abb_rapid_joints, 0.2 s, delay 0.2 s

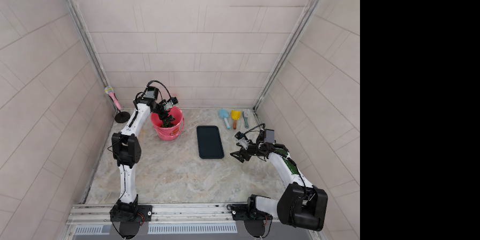R joints -11 71 48 -42 -39 -53, 286 -259 140, 45 54 -71, -76 64 1, 80. L joints -11 122 121 -55 32 53, 501 112 214, 35 -61 -71, 93 32 18, 88. Camera -127 66 892, 65 -1 -76, -1 -100 0
T_ROB_R: MoveAbsJ [-11.5,71.2,48.5,-42.5,-39.0,-52.9], vmax, fine, tool0;
T_ROB_R: g_MoveTo 79.7;
T_ROB_L: MoveAbsJ [-10.8,122.2,121.1,-55.2,31.9,53.3], vmax, fine, tool0;
T_ROB_L: g_MoveTo 87.7;

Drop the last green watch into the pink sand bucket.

T_ROB_R: g_MoveTo 79.9;
T_ROB_L: MoveAbsJ [-10.1,108.9,110.6,-65.1,35.1,58.1], vmax, fine, tool0;
T_ROB_L: g_MoveTo 88.1;
